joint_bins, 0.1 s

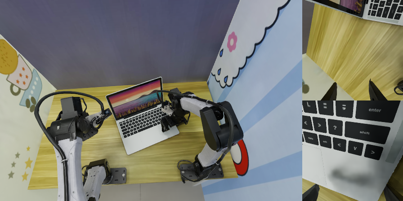R joints 18 95 52 -50 -16 -8, 226 -106 27, -12 25 -96, 42 -86 -28, 89. L joints 11 49 59 -74 -1 71, 181 267 208, 44 10 -89, -77 -48 -43, 45. Camera -127 0 867, 54 -1 -84, -5 -100 -2

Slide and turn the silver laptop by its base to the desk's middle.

138 124 125 132 129 144 245 128 128 128 128 128 128 125
